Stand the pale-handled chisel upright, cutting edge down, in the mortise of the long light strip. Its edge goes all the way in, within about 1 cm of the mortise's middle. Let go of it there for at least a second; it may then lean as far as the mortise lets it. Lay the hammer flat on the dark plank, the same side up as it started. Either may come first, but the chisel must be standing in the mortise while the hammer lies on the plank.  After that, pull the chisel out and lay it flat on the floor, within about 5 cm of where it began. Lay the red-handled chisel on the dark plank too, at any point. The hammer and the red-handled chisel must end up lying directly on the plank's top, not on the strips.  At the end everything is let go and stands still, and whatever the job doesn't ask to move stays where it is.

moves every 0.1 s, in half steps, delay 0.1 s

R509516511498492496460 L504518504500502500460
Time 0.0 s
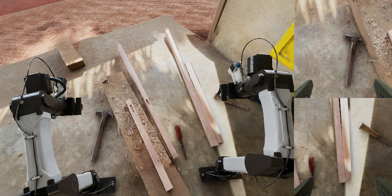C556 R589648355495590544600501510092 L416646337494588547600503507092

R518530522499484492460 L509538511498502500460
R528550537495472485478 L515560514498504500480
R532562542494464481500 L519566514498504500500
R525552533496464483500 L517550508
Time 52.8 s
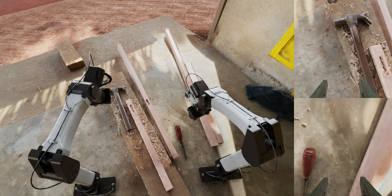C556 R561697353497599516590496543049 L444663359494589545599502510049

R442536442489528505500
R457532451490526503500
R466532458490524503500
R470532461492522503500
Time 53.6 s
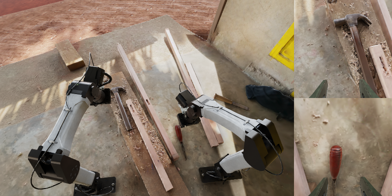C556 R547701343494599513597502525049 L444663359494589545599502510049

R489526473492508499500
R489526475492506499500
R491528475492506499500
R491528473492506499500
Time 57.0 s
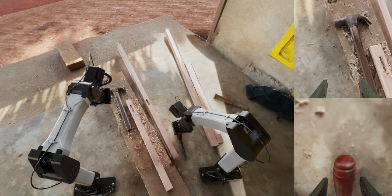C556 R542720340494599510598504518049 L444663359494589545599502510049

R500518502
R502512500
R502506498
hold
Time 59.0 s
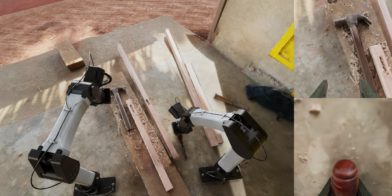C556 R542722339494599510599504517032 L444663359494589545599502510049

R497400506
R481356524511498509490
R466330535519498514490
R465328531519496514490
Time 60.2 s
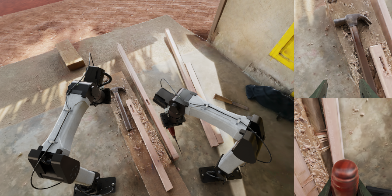C556 R522682332494600507596504529032 L444663359494589545599502510049

R447470490508498503490
R447474490508498503490
R439474488508496503490
R419476482508492505490
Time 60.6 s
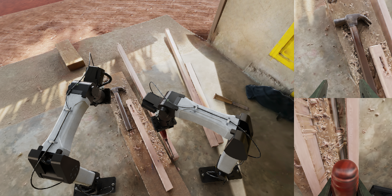C556 R512681328494600507594503533032 L444663359494589545599502510049

R445478488506496505490
R447482488506496503490
R439482488508496503490
R418486479508492505490
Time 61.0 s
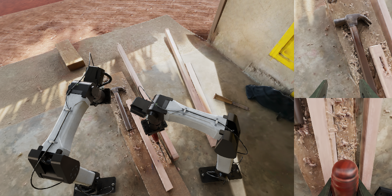C556 R502681324494600506593503537032 L444663359494589545599502510049

R443486486506496505490
R449496489506496505490
R443502488506496505490
R435508483506494505490
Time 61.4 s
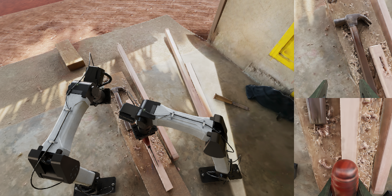C556 R491684321493600506591503541032 L444663359494589545599502510049

R443526484506496503490
R456530493508498505490
R466528500507500507490
R484518502506500503490
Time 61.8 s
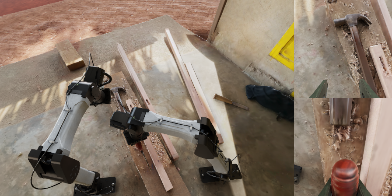C556 R482690317492599507589505544032 L444663359494589545599502510049

R496524502
R498526502
R500526502
R502524502
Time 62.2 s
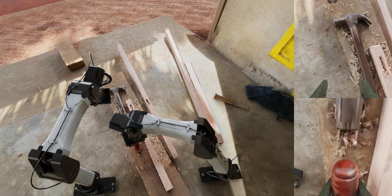C556 R480694317491599507589505545032 L444663359494589545599502510049

R502518502
R500516502
R500516502
R500516502
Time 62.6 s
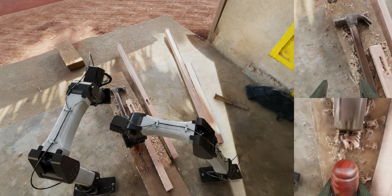C556 R480698317491599507589505544032 L444663359494589545599502510049

R502512502
R502506502
R502500504
R502498504
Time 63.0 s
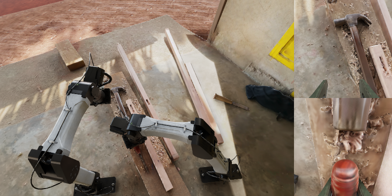C556 R480700317491599507589505544032 L444663359494589545599502510049

R502498504
R502498504
R502498504
R502500504
R502498504
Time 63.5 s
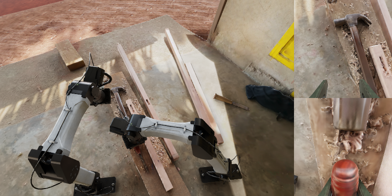C556 R480700317492599508589504545032 L444663359494589545599502510049

R502500504
R502500504
hold
R502500504502500500515
R502500502502500500515
R502498500500500500511
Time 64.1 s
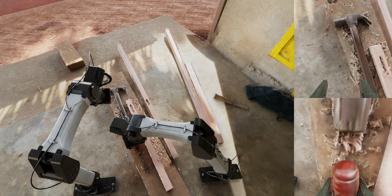C556 R480700317492599509589503545041 L444663359494589545599502510049

R500496498
R500496498
R500496498
R500470498
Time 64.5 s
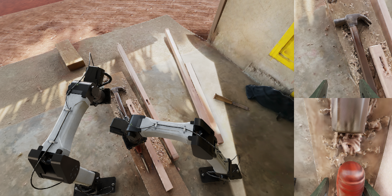C556 R480701317492599510589503545046 L444663359494589545599502510049

R500446498
R494406499
R481376504501500510500
R502382520501500510500
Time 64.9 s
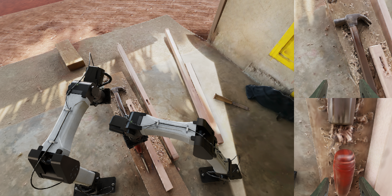C556 R483691316495600509590501545046 L444663359494589545599502510049

R520406538501500508500
R545448553
R548462559499498506500
R551468550499494506500
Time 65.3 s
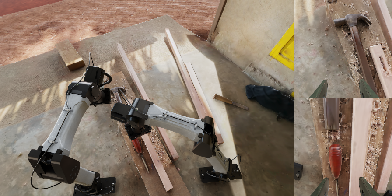C556 R487679323495599509591501542046 L444663359494589545599502510049

R536466526499492508500
R528470517499492510500
R525476515499492508500
R526478517497494508500
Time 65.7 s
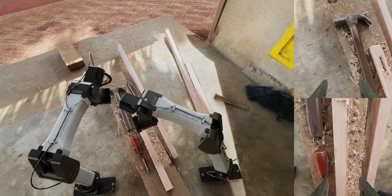C556 R494677329495599510591500543046 L444663359494589545599502510049

R522478516497494508500
R517478512497494508500
R513478507499494508500
R512478505499494508500
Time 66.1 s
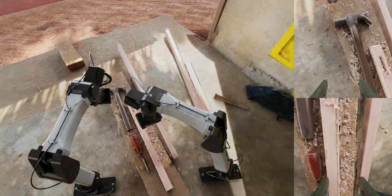C556 R498677333495599509590500543046 L444663359494589545599502510049

R512478505499496508500
R512478505499496508500
R510480503497496508500
R506480501497496508500
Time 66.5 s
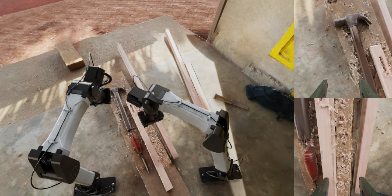C556 R500676334495599510590500543046 L444663359494589545599502510049

R502482498499496508500
R501482494499496508500
R501482494499498508500
R498480496499498510500
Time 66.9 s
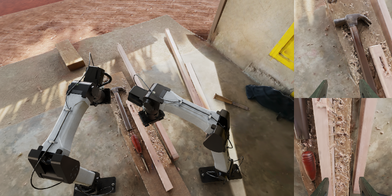C556 R501676335495599509590500544046 L444663359494589545599502510049

R498480496499498510500
R498484496499498508500
R498490496
hold
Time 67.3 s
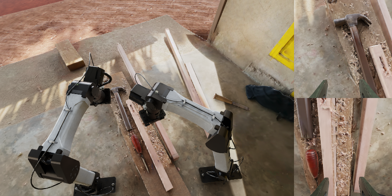C556 R501673334491599510590504544046 L444663359494589545599502510049

hold
hold
hold
hold
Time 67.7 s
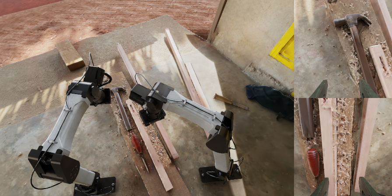C556 R501673334491599509589504545046 L444663359494589545599502510049

hold
hold
hold
hold
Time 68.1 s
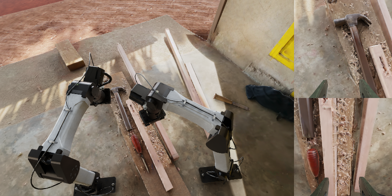C556 R501673334491599509589504545046 L444663359494589545599502510049

hold
hold
hold
hold
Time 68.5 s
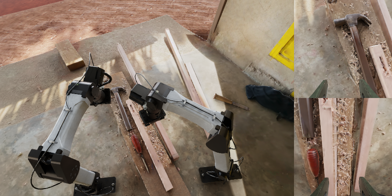C556 R501673334491599509589504545046 L444663359494589545599502510049

hold
hold
hold
hold
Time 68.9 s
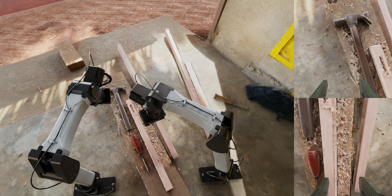C556 R501673334491599509589504545046 L444663359494589545599502510049

done
